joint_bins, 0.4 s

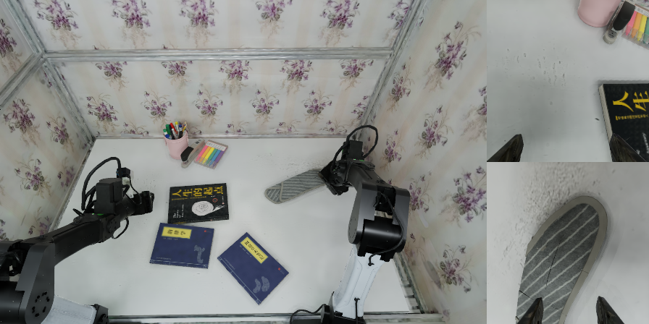R joints -13 114 79 -28 -13 39, 469 -372 58, 50 13 -86, -64 -62 -46, 44. L joints -4 85 38 7 4 -11, 390 265 82, 75 -12 -64, 0 -98 18, 78. Camera -137 -62 876, 65 -2 -76, -2 -100 1

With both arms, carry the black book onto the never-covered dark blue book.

145 124 124 121 118 120 122 129 135 143 105 142 122 202
